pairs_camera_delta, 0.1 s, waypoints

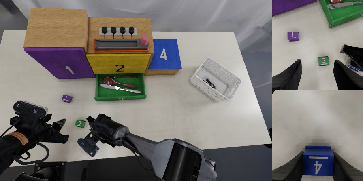R -159 200 642, -21 39 89, -72 -68 13, 36. L -269 98 467, 8 -19 98, 94 33 -1, 43. Camera 707, 9 -30 -95

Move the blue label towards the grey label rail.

R: position x=+0 y=+6 z=+4 rotation rx=-0.3 ry=+0.1 rz=-0.1 grip=-36 | L: position x=-1 y=+0 z=+0 rotation rx=+0.3 ry=+0.1 rz=+0.7 grip=+1
